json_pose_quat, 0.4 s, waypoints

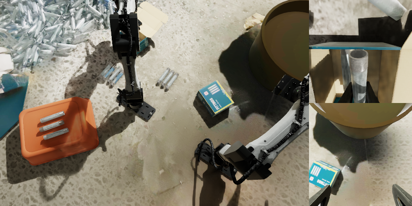R 279 -277 309, 50 -2 -87, 0 -100 2, 94. L 278 461 66, 1 6 -100, 98 -18 0, 20. Camera -217 -36 983, 27 19 -95, 58 -82 0
{"right": {"position": [0.279, -0.277, 0.309], "rotation": [0.009, 0.966, 0.005, 0.258], "gripper": 0.094}, "left": {"position": [0.278, 0.461, 0.066], "rotation": [0.020, -0.768, -0.639, -0.024], "gripper": 0.020}}

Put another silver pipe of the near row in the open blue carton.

{"left": {"position": [0.270, 0.442, 0.072], "rotation": [0.008, -0.766, -0.643, 0.008], "gripper": 0.008}}
